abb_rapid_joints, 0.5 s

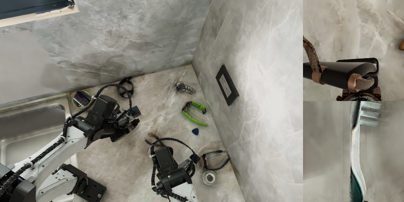R joints 49 86 44 -46 9 69, 174 -75 36, 15 -8 -99, -35 -94 2, 11. L joints -1 71 31 -23 18 31, 267 171 62, 43 -32 -84, -60 -80 -1, 48. Camera 109 -14 864, 34 17 -93, 45 -89 0
T_ROB_R: MoveAbsJ [48.5,85.7,44.2,-46.5,9.3,68.6], vmax, fine, tool0;
T_ROB_R: g_MoveTo 10.5;
T_ROB_L: MoveAbsJ [-1.5,70.8,31.3,-23.0,18.0,31.1], vmax, fine, tool0;
T_ROB_L: g_MoveTo 48.4;

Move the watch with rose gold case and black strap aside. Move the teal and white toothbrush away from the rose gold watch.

T_ROB_R: MoveAbsJ [49.3,83.0,40.3,-44.9,9.0,66.7], vmax, fine, tool0;
T_ROB_R: g_MoveTo 5.0;
T_ROB_L: MoveAbsJ [-1.5,70.7,31.6,-23.0,18.0,31.1], vmax, fine, tool0;
T_ROB_L: g_MoveTo 43.2;
